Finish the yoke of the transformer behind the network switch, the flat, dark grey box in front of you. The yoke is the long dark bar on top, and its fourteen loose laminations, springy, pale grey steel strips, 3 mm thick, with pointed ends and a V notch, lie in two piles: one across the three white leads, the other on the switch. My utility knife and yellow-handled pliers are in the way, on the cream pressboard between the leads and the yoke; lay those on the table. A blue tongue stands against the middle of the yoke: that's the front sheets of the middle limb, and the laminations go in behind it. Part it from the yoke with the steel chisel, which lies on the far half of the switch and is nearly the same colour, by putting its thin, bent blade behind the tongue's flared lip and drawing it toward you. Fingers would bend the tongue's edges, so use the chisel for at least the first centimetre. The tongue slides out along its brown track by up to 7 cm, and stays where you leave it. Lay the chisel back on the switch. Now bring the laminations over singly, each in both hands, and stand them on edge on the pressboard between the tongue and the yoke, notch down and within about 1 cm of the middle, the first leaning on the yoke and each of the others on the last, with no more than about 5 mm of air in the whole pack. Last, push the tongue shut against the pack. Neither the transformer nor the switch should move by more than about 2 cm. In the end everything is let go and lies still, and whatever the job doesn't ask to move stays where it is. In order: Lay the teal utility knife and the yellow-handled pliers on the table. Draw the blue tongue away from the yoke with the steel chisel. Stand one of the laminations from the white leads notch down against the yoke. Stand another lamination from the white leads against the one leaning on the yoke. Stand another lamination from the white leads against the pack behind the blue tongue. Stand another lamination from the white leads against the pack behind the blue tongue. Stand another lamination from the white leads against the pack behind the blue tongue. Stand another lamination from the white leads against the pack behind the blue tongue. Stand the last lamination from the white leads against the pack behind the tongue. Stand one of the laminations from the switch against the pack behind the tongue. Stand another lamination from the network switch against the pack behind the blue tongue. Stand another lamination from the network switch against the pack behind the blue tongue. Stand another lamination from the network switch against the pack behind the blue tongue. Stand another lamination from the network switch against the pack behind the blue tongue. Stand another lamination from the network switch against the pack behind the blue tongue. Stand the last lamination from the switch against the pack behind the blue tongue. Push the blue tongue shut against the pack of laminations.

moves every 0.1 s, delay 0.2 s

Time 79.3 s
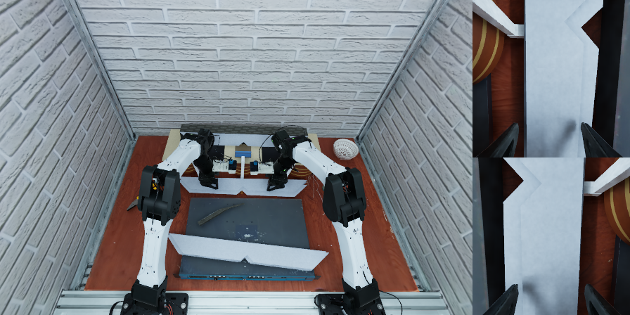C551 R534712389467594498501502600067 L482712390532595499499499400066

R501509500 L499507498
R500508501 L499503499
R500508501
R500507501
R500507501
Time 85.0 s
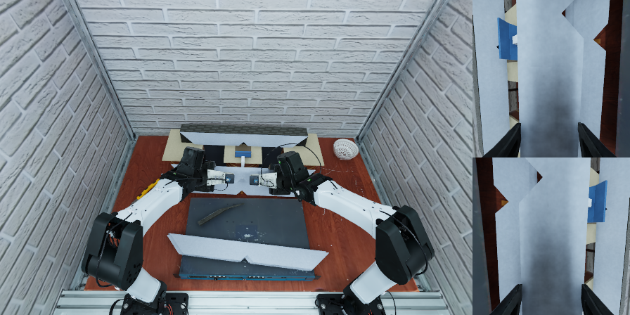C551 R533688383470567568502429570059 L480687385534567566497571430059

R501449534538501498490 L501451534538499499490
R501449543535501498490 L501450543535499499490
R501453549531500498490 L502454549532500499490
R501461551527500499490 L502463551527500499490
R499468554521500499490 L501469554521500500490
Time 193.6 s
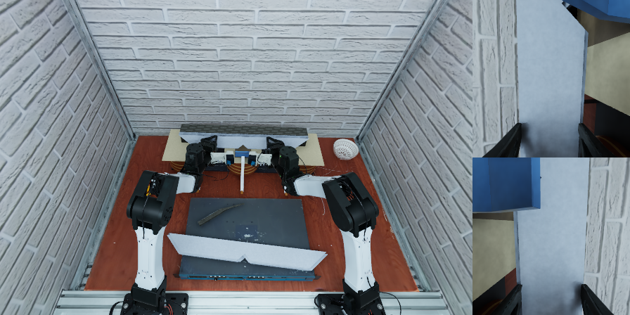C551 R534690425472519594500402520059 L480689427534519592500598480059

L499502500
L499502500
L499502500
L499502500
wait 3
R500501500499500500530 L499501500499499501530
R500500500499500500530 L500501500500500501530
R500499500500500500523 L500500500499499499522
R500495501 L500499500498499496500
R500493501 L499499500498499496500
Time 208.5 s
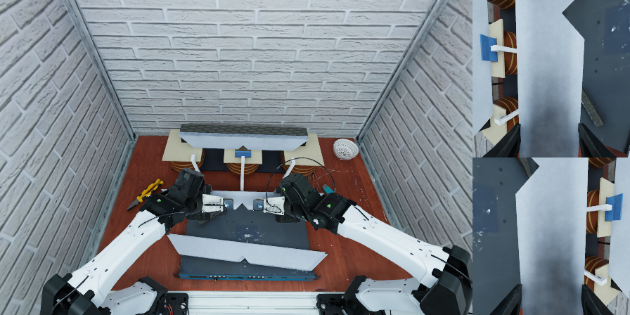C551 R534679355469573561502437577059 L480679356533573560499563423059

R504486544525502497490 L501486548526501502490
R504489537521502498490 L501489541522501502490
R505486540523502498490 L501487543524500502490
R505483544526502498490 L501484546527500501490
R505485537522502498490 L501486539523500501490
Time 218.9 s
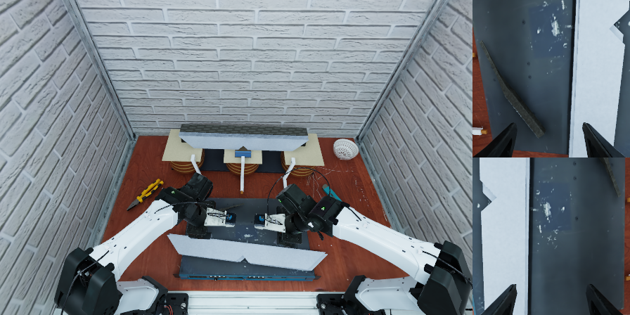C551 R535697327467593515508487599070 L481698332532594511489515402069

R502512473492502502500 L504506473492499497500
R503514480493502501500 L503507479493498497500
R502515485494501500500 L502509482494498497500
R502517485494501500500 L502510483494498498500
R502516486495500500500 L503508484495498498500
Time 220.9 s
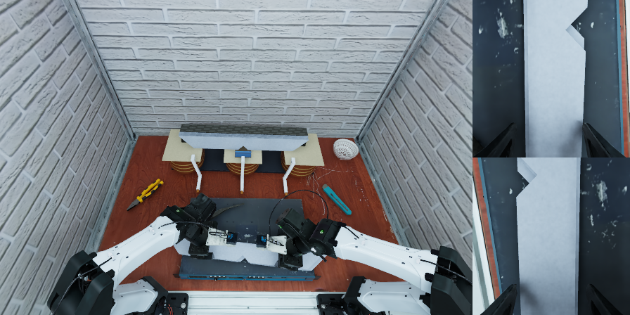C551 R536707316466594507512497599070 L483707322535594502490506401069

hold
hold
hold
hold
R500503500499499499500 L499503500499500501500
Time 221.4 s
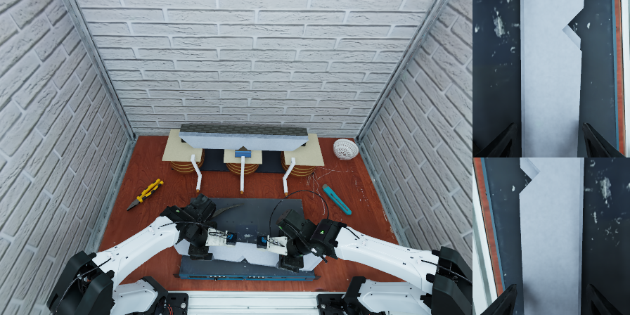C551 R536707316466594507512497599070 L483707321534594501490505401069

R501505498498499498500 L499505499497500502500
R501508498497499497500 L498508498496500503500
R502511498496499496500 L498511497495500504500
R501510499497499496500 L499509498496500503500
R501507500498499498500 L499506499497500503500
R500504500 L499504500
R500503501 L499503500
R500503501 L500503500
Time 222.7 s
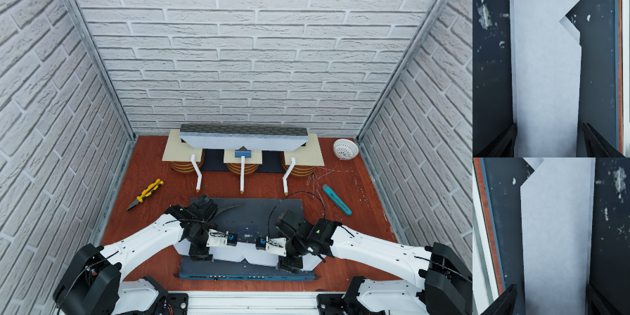C551 R536710315469595503511500599070 L483710321531595497490500401069

hold
hold
hold
R500500500500500500472 L500501500501500500473
R501500500500500499472 L500501500501500500473
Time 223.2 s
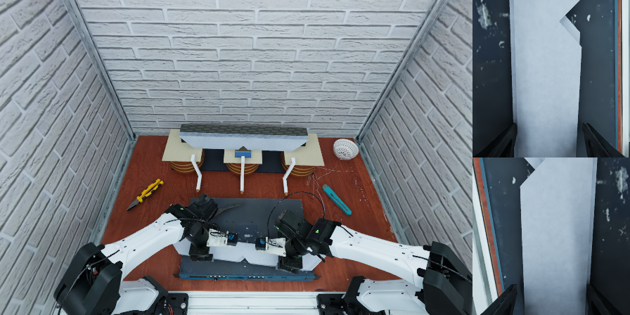C551 R536710315469595503511500599065 L483710321531595497490500401064

R501500500500500499484 L499500499500500500484
R501500500500500499485 L499500499500500500484
R501500500500500499485 L499501499500500500484
R501489497 L499489496
R500478494 L498478493
R499469487 L498470486
R498464481 L497464481
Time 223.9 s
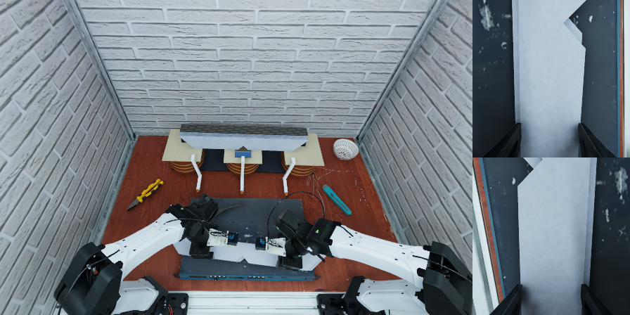C551 R536708314470595502510501600059 L483708320531595496490499400059

R499472485 L498473484
R501482492 L498483491
R501490498 L499492498
R501492500 L500494501
R500492500 L500494501
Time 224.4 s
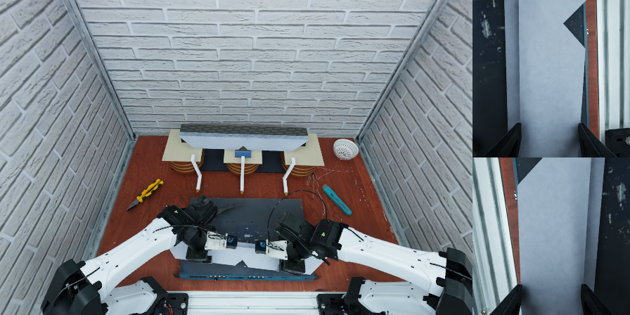C551 R535702310469595502509501600059 L482702315531595497491499400059

R500492500 L500494501
R501493501 L501494501
R501494501 L501495501
R501496501 L501497501
R500498501
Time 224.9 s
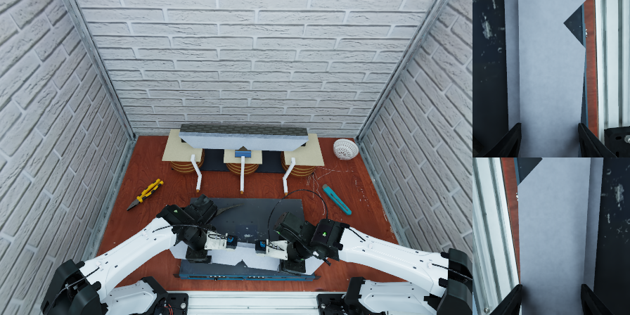C551 R535700310469595503510500599059 L482701316531595497490500400059

hold
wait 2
R500493514505499500490 L500492512506499500490
R500486528511498499490 L499484523512498499490
R499482536515498499490 L499480530515498499490
R499481542518496499490 L498479535518498499490
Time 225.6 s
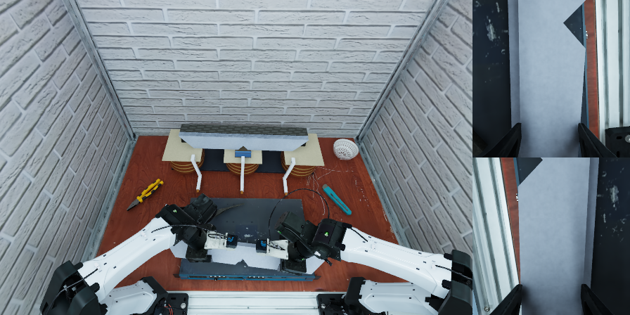C551 R536697313469595508509495599059 L482698318532595502491505401059

R499482544519496498490 L498479537519498500490
R499483544518496498490 L498480538519498500490
R499482547520496498490 L498480540520498500490
R499481549521497498490 L498479542522498500490
R499483545520497498490 L498481539520498500490
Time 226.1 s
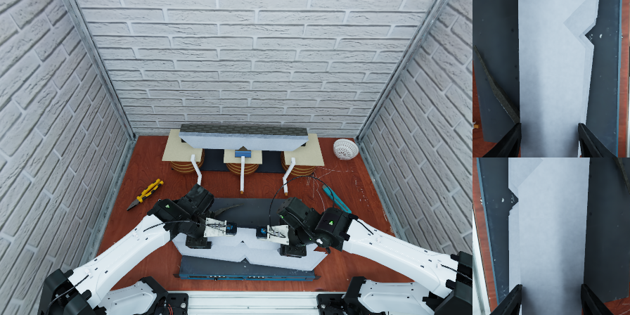C551 R535690325469592524506477597059 L482691329533592520494523403059

R499483548522497497490 L498481542522498500490
R499482551524498497490 L498480545524499501490
R499485544521498498490 L498483539521499501490
R499483546523499498490 L498483543523499501490
R500482550525499498490 L499482547526499501490
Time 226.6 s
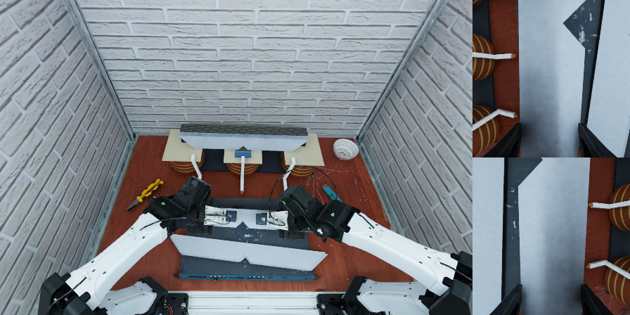C551 R536685339470585543503456590059 L482684342534585541497544410059

R500486542521499498490 L499486539522500501490
R500488544523499498490 L500488542523500501490
R500489546524500498490 L499489545524500501490
R500493539520500498490 L499493538520500501490
R500489543522500498490 L500491542522500502490
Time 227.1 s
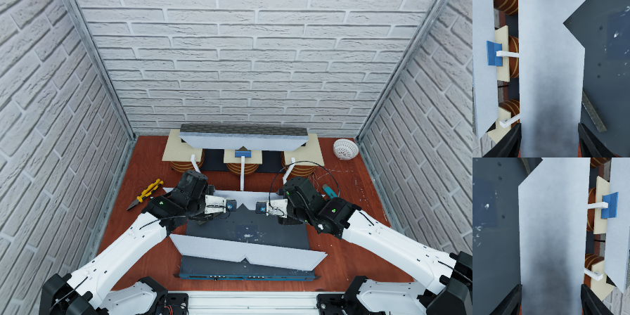C551 R536679354470571563502434575059 L482678356535571562498566425059

R501487547525500498490 L500488546525499502490
R501489539521500499490 L500490539521500501490
R500487542523500499490 L500489542523500501490
R500482545526500498490 L499485545526499501490
R500485538522500498490 L500487538523499501490
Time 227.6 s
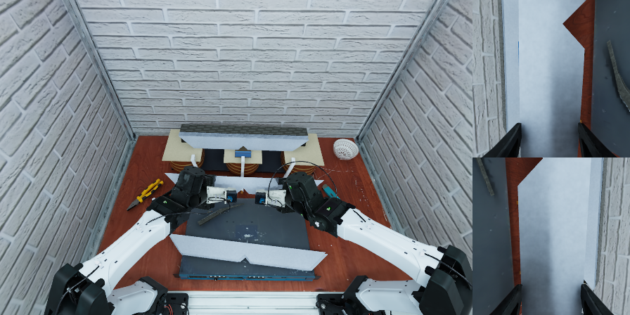C551 R536677365470558576502421561059 L482676367535558574498579439059

R501484541523500499490 L500486541523499501490
R501481544524499499490 L500483544524500501490
R501482545523499499490 L500484545524500501490
R501484547521499499490 L500486547521500501490
R501483548520499499490 L499485548520500501490
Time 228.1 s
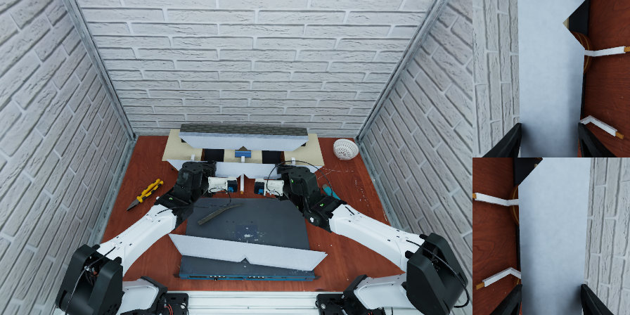C551 R536674382472540587500409541059 L483673383534539586500591459059

R501481551520499500490 L500482552520500501490
R500478541518498500490 L499480541518500501490
R500478541515498500490 L499480541515500501490
R500479542512498499490 L499482542513500501490
R500482550511498499490 L499486550511500501490
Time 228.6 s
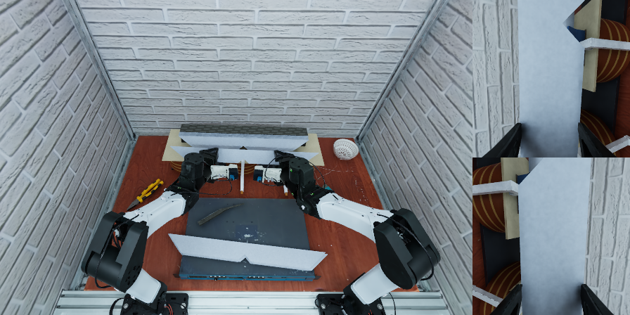C551 R537674395472530591501405531059 L483673397534530589499595469059

R500488538509498500490 L499491538509500501490
R500496537507498500490 L499499537507500501490
R500500539506498500490 L500502539507500501490
R501501547506499500490 L500504547507500501490
R501514537506498500490 L500517538506501501490
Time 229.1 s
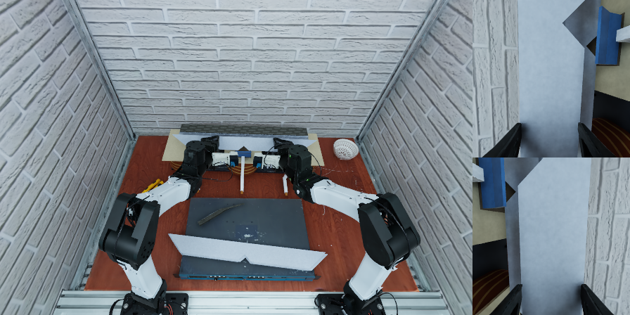C551 R537673411473526593500404527059 L484672412533526591500596473059

R500522525506498500490 L499524525506501501490
R500522515506498500490 L498524515506501501490
R500519511506498500490 L498521511506501501490
R500515508506498500490 L499518508507501501490
R500514506506498500490 L499517506506501501490
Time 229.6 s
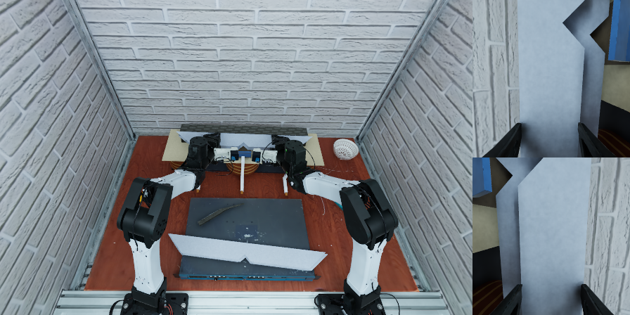C551 R537683420473526593500404527059 L484682422533526591500596473059

R501515505505498500490 L499517505506501501490
R500515504505498500490 L499517504505501501490
R500511503505498500490 L499513503505501501490
R500510503504498500490 L498512503505501501490
R501509504504498500490 L498512504504501501490
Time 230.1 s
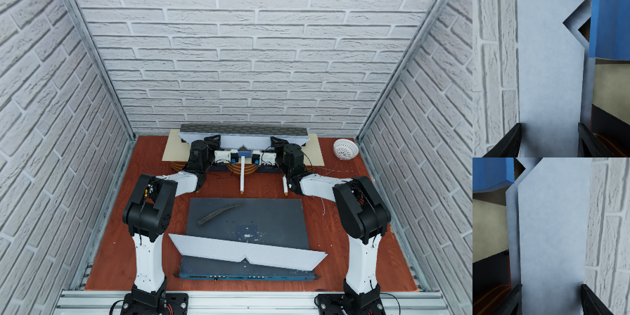C551 R537687422473525593500403526059 L484686423533524591500597474059

R501511505504498500490 L499514505504501501490
R500512506504498500490 L499515505504501501490
R500509505504498500490 L499512504504501501490
R500505504504498500490 L499507503504501501490
R500501503504498500490 L498504503504501501490
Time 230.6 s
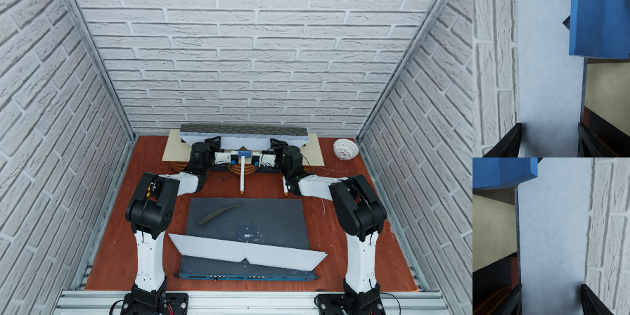C551 R537691423473525593500403526059 L484689424533524591500597474059

R500500503504498500490 L499503502504501501490
R500500503504498500490 L499503502504501501490
R500500503504498500490 L499503502504501501490
R500500502504498500490 L499503502504501501490
R500500501503499500490 L499502501503501501490
hold
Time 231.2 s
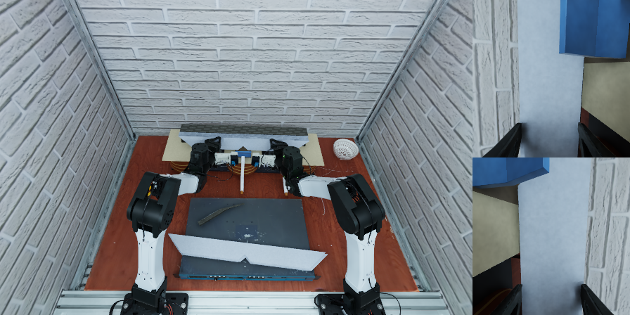C551 R537691423472523593500403524059 L484690425533522592500597476059

hold
L500503499
R501502499 L500504499
L500504499
L499504500
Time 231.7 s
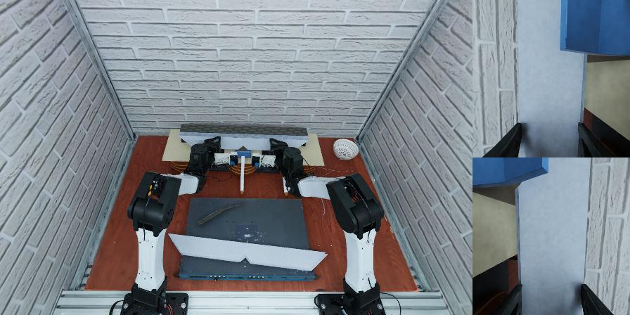C551 R537690423471521594500402522059 L484689425534520592500598479059

R501501500499500500530 L499503500499500502530
R501501500499500500530 L499503500499500502530
R501501500499500500522 L500503500499499499522
L499501500498499496500
L499500500498498495500
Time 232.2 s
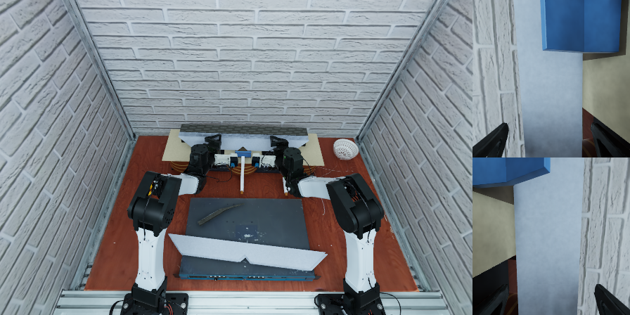C551 R537691423471521594500402522087 L484690425534521592494598480087

L499499500498498495500
R500496486497500500500 L499494487496499496500
R499490473495500500500 L499490473494499497500
R499484466488500501500 L499483466487499499500
R498471468484501503500 L500466468485499499500
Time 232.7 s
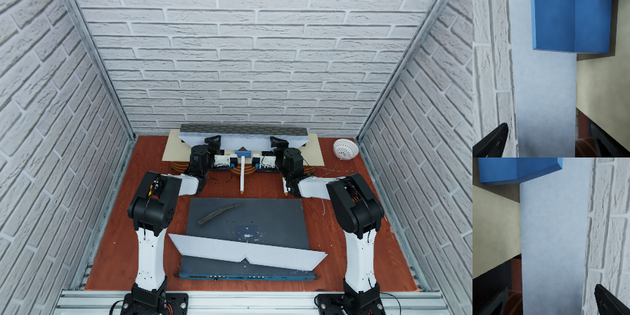C551 R539694419472528592497404529087 L482695420533529590496596471087

R494467468481501504500 L502458471483499498500
R495477466476501504500 L502467468478499499500
R495489459474501503500 L502481461476500500500
R496497452473501502500 L501491453474500501500
R496501456478500501500 L501495456479500501500
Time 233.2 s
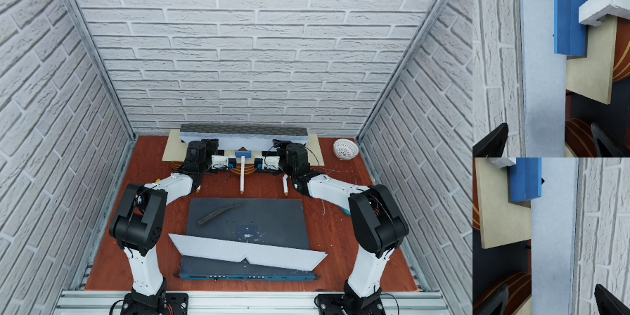C551 R538685408472547583500413549087 L482685409532548582498587450087

R496500455480500502500 L502494455481501500500
R496497454482500502500 L502491454484501500500
R495495449482500503500 L502488450484501499500
R495492461488500503500 L503486461489501498500
R496494460487500503500 L503490459488501499500
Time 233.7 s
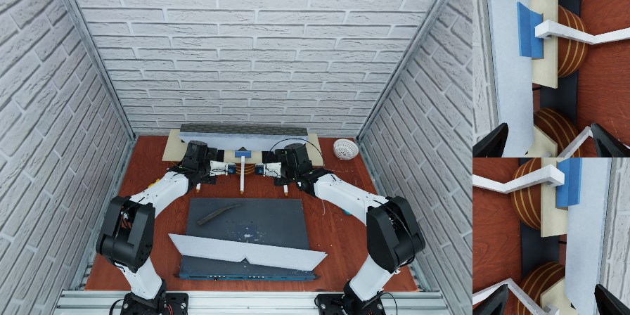C551 R538687393472565571500427568087 L481687395531566569497573432087

R497500456485501502500 L502496455486501499500
R497502448482501502500 L502497447483501499500
R496499459487500502500 L502494458488501499500
R498499457486500502500 L501494457487501499500
R499502454484501501500 L501497453486501499500
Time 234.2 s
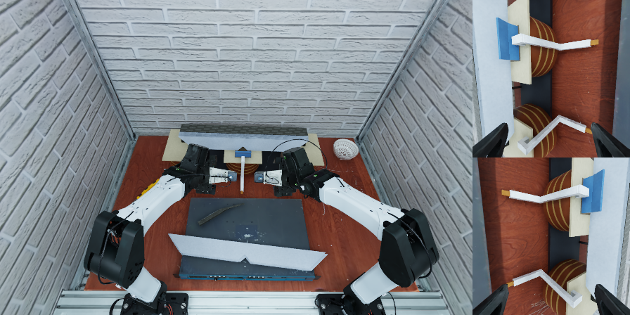C551 R537685378471575559501439579087 L481686380531576557497560420087

R498503446482501501500 L501498446483502499500
R498500457486500501500 L502495456488502498500
R500501457486501502500 L501497456487502498500
R501503454484501502500 L501500453485501499500
R499505446482501502500 L501501445483502499500
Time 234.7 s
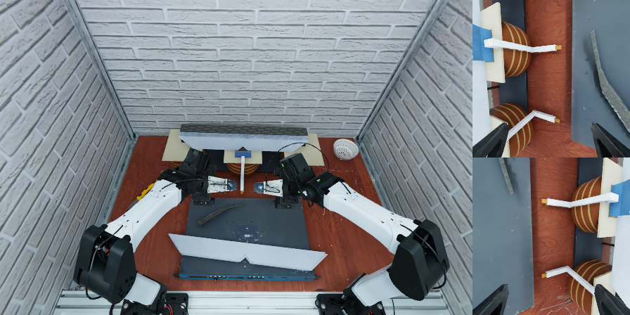C551 R536686365471583547502451587087 L481686367531584546497549413087

R499503456486500502500 L501499456487502499500
R500506456486501502495 L500501456487502499494
R501510454485502502495 L501505455486502499494
R501513447483502502500 L502508448484503498500
R500508458486502502500 L502504458488502498500
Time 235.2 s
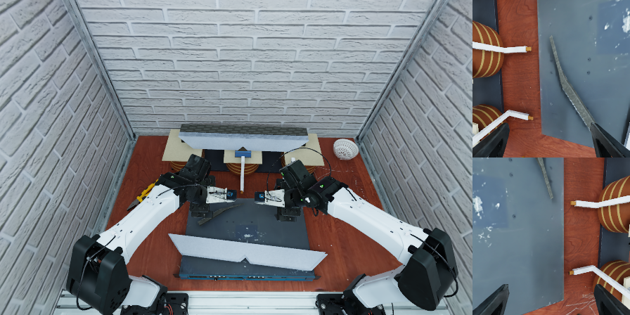C551 R536688351470589533503466594083 L481689354530590531497533406082

R501509459487502502487 L502506460488503498488
R501513458487503503487 L503509461489503498488
R501518450485503503493 L504514456487504498493
R501512461488502503500 L503508464490503498500
R499511464488503503500 L504508466490503497495
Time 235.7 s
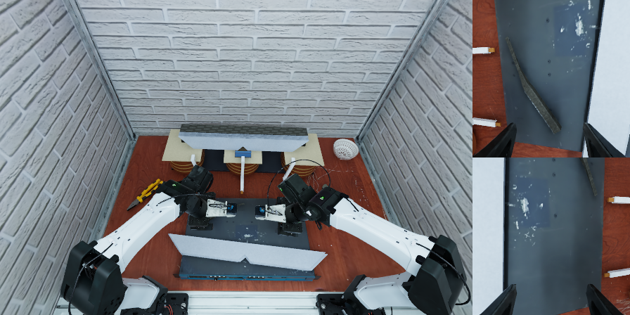C551 R536694336469593520505481598071 L482695340530594516494518402070

R499513465489504503500 L504509468491503496500
R499516462488503503500 L504512466490504497500
R499513466490503504500 L504509470492504497500
R498505478493503504500 L505502479495503496500
R497506485496502504500 L505503484497502496500
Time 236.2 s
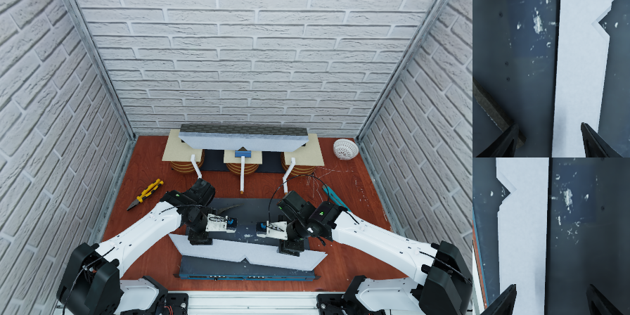C551 R537701323469595508508494599071 L482702329530595503492506401066

R497507489497501503500 L505504488498502496500
R498510490497500502500 L505506490498502497500
R497508491498500502500 L504504492499502497500
R497507492498500502500 L505503493499502497500
R497507492 L504504492499502497500
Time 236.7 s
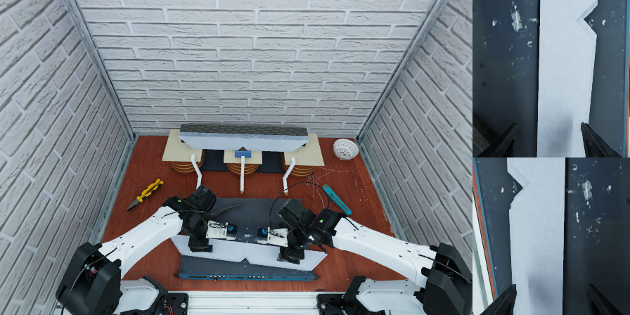C551 R537705320467594506511498599071 L482706326531595500492503400066

R498507492 L504505492498502497500
R498507492 L504505491498502497500
R498506492 L504502493499502497500
R498503493 L504500493499502498500
R498501494 L504497494499502498500
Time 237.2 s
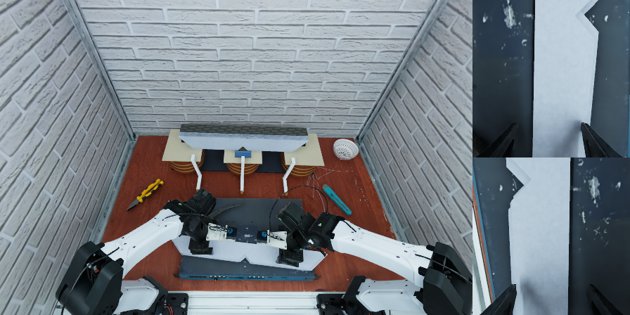C551 R536708319466594505511498599071 L482709325532595500492503400066

R499500495 L504496494499502498500
R500501494 L503497494498502498500
R500501494 L503497494498502498500
R500501494 L502497494498502499500
R500500496 L501497495
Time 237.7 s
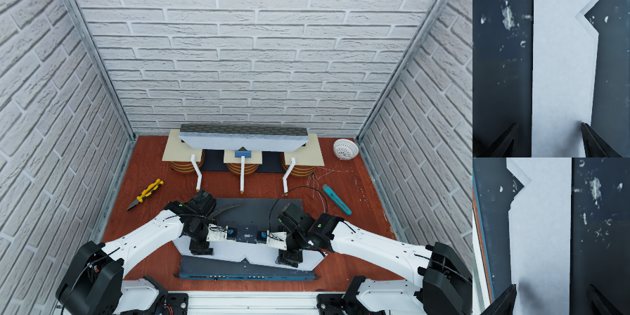C551 R536708319466594505511499599071 L483709325533594500491503400066

R501500497 L501498497
R501500498 L500497499
L500497500
L501497501
L501497502
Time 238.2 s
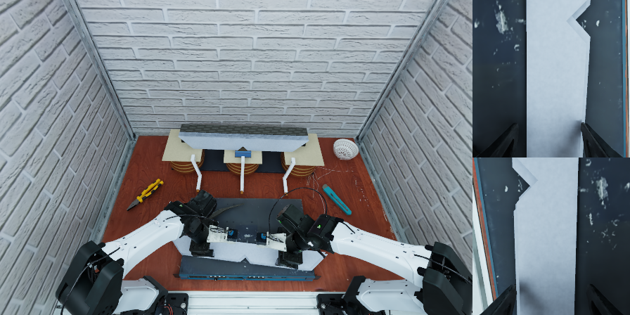C551 R536708318466594504511500599071 L483709323533594497490501400066

L501497503
L501497503
L501498503
L501499502
hold
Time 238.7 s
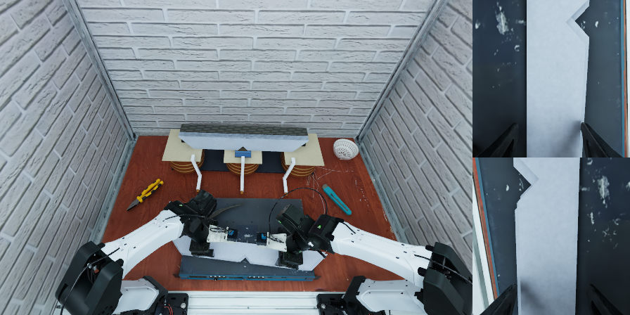C551 R536708318466594504511500599071 L483708324534594498490501400066

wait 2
R501502501499500500500 L499503499499500501500
R501504502499501499500 L498506498498500502500
R501504501 L498506498
R502507501498501497500 L498509497496500503500
R502510501497501496500 L497512496495500503500
R502511501497501496500 L497512497495500503500
R502508501498500497500 L498508497497500502500
R501504502 L499506497498501502500
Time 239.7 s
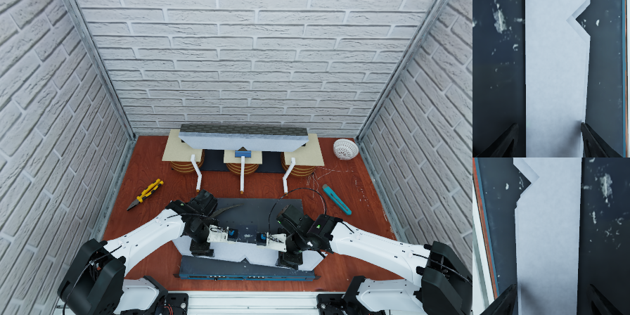C551 R536710317468595502511502599071 L483710323532595496490499401066

R501503502 L499505498
R501503502 L498505498
R501503502 L498505498
R501503502 L499505499
R500502502 L499504499
